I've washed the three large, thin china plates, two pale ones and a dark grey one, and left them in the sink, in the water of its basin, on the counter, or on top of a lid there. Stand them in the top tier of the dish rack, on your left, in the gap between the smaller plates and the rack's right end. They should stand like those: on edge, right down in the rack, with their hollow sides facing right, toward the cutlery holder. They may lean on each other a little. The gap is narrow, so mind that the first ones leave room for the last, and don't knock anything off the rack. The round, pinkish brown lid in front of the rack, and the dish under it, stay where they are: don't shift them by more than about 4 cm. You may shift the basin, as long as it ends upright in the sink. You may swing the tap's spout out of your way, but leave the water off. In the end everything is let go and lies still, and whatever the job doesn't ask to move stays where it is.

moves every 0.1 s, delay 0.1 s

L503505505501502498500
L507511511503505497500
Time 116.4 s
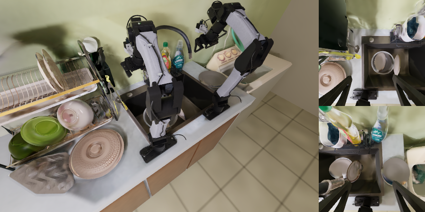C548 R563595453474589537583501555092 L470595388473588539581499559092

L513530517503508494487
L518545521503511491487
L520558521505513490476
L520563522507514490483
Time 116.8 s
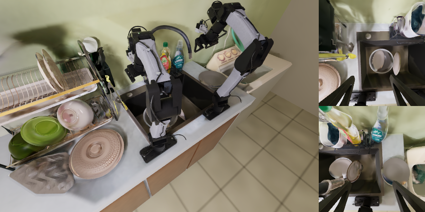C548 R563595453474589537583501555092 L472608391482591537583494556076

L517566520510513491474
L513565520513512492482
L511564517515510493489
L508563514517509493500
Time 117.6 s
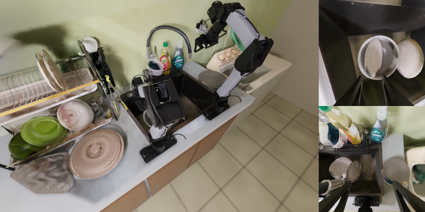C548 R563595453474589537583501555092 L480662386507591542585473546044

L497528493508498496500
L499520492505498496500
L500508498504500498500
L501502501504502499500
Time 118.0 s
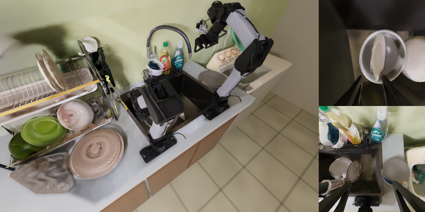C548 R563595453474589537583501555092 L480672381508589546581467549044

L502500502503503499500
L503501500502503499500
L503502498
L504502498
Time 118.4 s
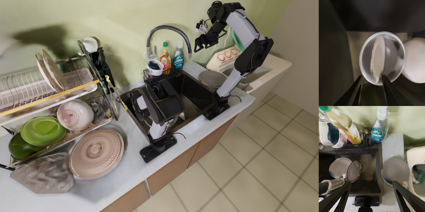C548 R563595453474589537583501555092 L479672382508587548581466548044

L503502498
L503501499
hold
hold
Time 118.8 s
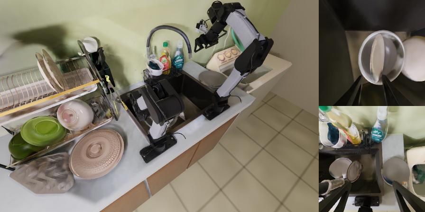C548 R563595453474589537583501555092 L480673381510587548581465546044

hold
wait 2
L497502504502498501500
L495504508504497502500
L496510511504497502500
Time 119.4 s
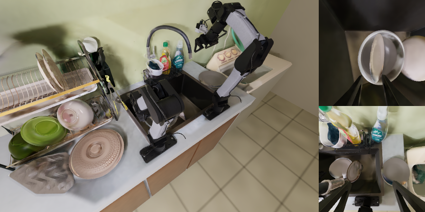C548 R563595453474589537583501555092 L480673382510587549582465546044

L497514515504497502500
L498516518503497502500
L498517520503497502500
L496517521503497503500
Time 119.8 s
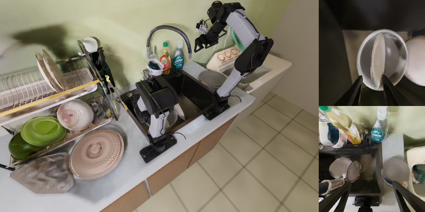C548 R563595453474589537583501555092 L481679384511586550581464545044

L495518520503496503500
L496519518502496503500
L497519517501496503500
L498516511500497503500
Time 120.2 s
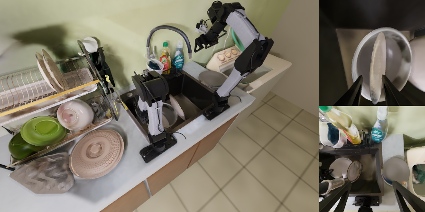C548 R563595453474589537583501555092 L482687387513586549581462545044

L498512507499498503500
L495505507500498503500
L494502506500497503500
L494500506500497503500
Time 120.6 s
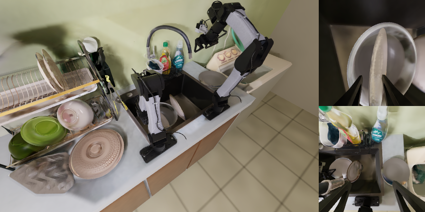C548 R563595453474589537583501555092 L484691388514587548581462545044

L494500505499497503500
L494501504499497503500
L494501505499497503500
L495500505499497502500
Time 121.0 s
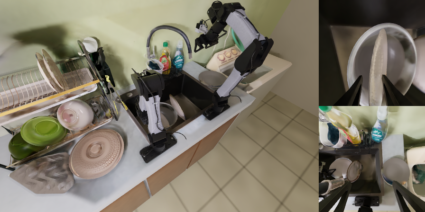C548 R563595453474589537583501555092 L484691388513587548581463545044

L495499505
L496498505
L498499501
L500500500
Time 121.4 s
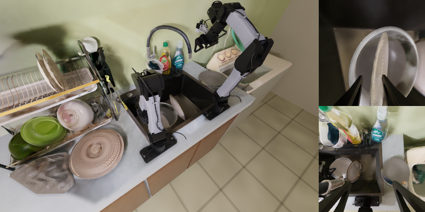C548 R563595453474589537583501555092 L482691390510587548581464547044

hold
hold
L501500499500501500460
L501500499500501500460
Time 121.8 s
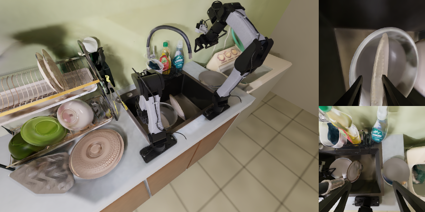C548 R563595453474589537583501555092 L482691390510587548581465547033

L501501499500501500478
L497503496498499502494
L497503496498499502494
L497503496498499503494
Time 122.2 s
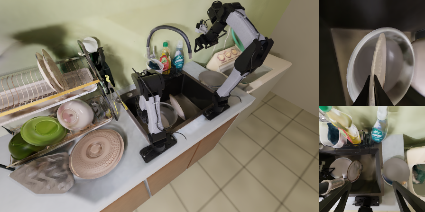C548 R563595453474589537583501555092 L483690391513586550580462546007

L500497496498500500494
L503491495499501497494
L504476498501502495494
L505463501504502493494
L505455502505503492494
L505451504506504492494
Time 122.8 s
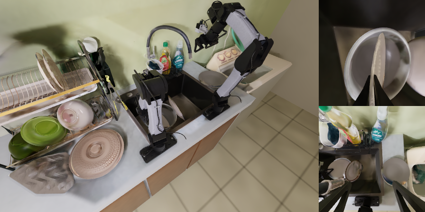C548 R563595453474589537583501555092 L483685389513587548579462548007

L504442503507508499495
L504434500508511506495
L504421501512514512495
L503414504515515517495
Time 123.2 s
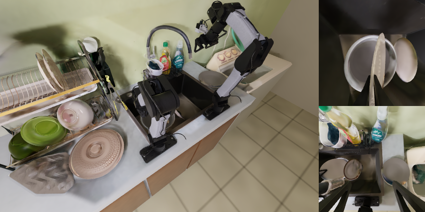C548 R563595453474589537583501555092 L482669389511585551582463544007

L503410506518516518495
L505408507520516518495
L505407507522515517495
L505404508524515517495
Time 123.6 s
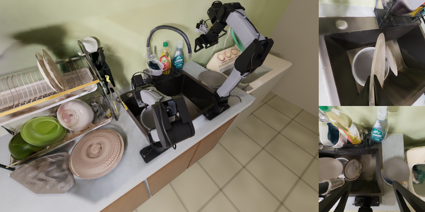C548 R563595453474589537583501555092 L481643390503577563592473528007

L503404508524514516495
L503403507525513516495
L504407506525513515495
L503409504525512514495
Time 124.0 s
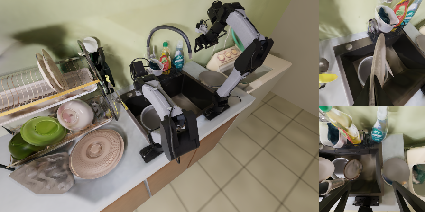C548 R563595453474589537583501555092 L481619391499567574597484516007

L503419504523510512495
L503427503521509511495
L504444503517508509495
L504455502514506507495
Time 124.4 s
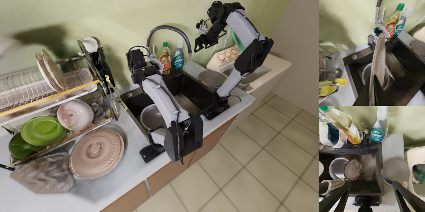C548 R563595453474589537583501555092 L479603391496559581599492511007

L505463503513506505495
L505466504513506505495
L504466505514505505495
L504465506514505505495
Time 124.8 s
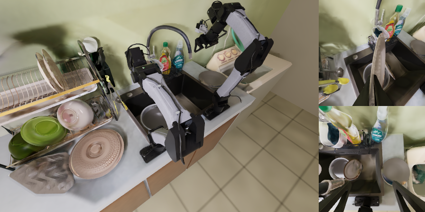C548 R563595453474589537583501555092 L479602390496559580599493510007

L504464507515505505495
L504464507515505505494
L504466507514505505495
L503470507513504505495
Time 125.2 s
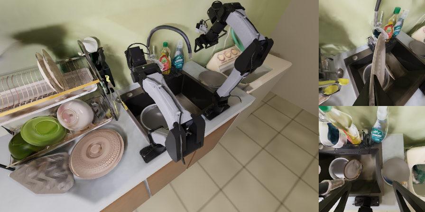C548 R563595453474589537583501555092 L480600389497557582599493509007

L501478507510503504495
L499487506506502503495
L498494505503500502495
L497497503
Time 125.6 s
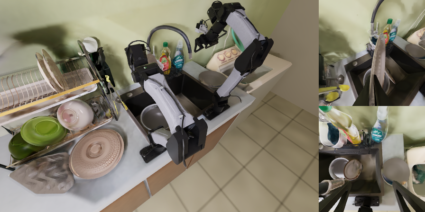C548 R563595453474589537583501555092 L481593391498550587600495505007

L498499502
L498501501
L498502501
L499502501
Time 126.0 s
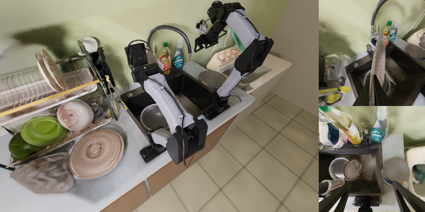C548 R563595453474589537583501555092 L481593391498548588600496504007

L499502500
L498502500
L497502500
L498502500
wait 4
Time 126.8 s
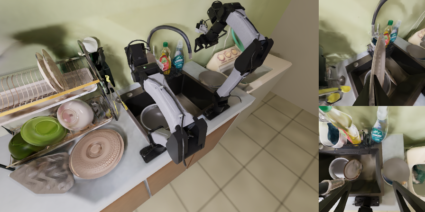C548 R563595453474589537583501555092 L480593391497549587600497505007

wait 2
L500494500502501500495
L500487501504502501495
L498468503508503503495
L497451504512504505495
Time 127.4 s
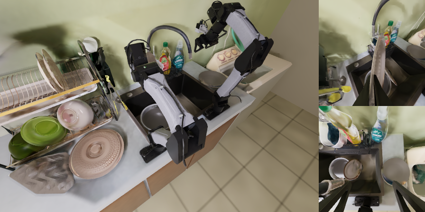C548 R563595453474589537583501555092 L480591391496548588600497506007

L495434504516505509495
L495426502518506511495
L494422501519506514495
L493421500519505515495
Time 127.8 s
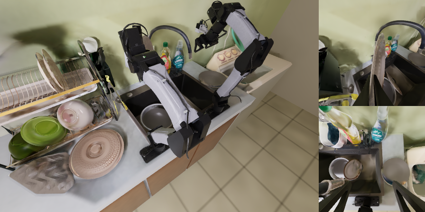C548 R563595453474589537583501555092 L475571392491533594600505507007

L493422497518503517495
L492423495517502518495
L489424491516499520495
L486425489516497520495
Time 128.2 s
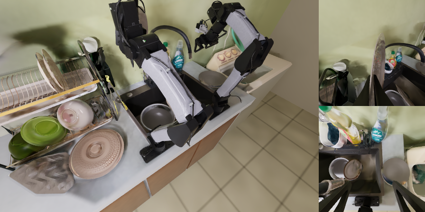C548 R563595453474589537583501555092 L471545390486513598597520511007

L481428484515492521495
L477431481514488520495
L469437476512482519495
L461441472510477517495
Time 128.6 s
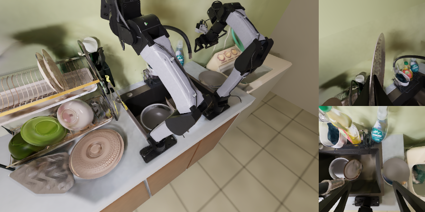C548 R563595453474589537583501555092 L464520384475493596589537526007

L450457469506472512495
L440471468503468508495
L430492467500467500495
L422507467497466494495
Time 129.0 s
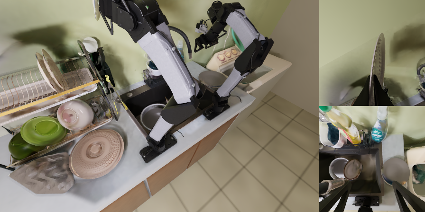C548 R563595453474589537583501555092 L453504375455479587574546549007

L425522471496471488495
L431532476495475485495
L441539480496480482495
L448539481496483482495
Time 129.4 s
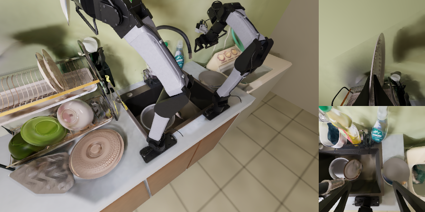C548 R563595453474589537583501555092 L433506367434485573562543565007

L454539482497485483495
L456539483497486483495
L458542486498488482495
L458547488498490480495
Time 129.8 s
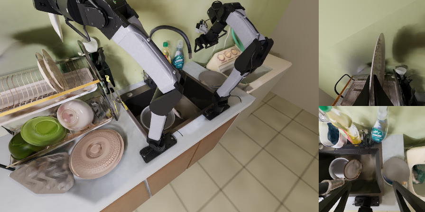C548 R563595453474589537583501555092 L420516363425497566560536571007

L457550490499490480495
L458553491499491480495
L460553493499491481495
L462553495498492482495
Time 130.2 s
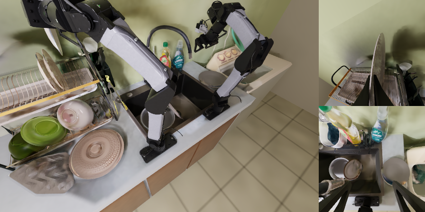C548 R563595453474589537583501555092 L410526362421509561561528574007

L469547496498493485495
L476540496498495488495
L485529496499496491495
L490520496500497494495
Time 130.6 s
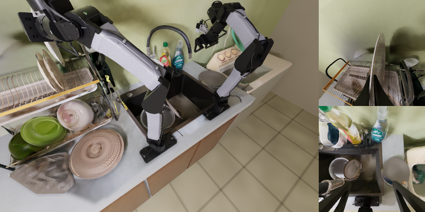C548 R563595453474589537583501555092 L403536362421518558561523576007

L492516496500497495495
L492515496500497495495
L493513496500497496495
L493512496500497496495
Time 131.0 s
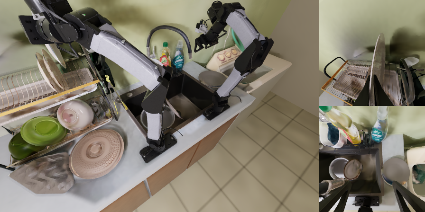C548 R563595453474589537583501555092 L402538362421520558561522576007

L494511496500497496495
L496506496500498498495
L498503498
L499502499
